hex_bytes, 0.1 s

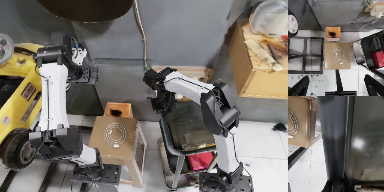R 40 798 510, -1 100 -1, 99 1 14, 15. L -273 587 551, 6 89 45, 100 -2 -9, 95. Camera 887, -5 79 61, 100 6 0

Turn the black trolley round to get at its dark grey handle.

7817F37F87F67F9736FFF78481F8A381478F71E722
